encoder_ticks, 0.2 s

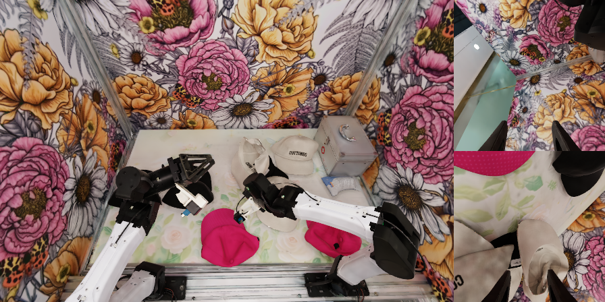R joints 52 87 58 -24 21 -95, 290 -33 131, 64 23 -73, 43 68 59, 41. L joints -13 52 45 31 57 93, 220 106 415, 29 -93 22, 44 -7 -90, 48. Camera -133 58 866, 65 0 -76, -2 -100 -1
2638,3033,2713,1781,2291,967,41,1899,2638,2559,2398,2700,3108,48

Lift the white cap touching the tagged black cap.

2625,3026,2690,1828,2320,857,42,1899,2638,2559,2398,2700,3108,48
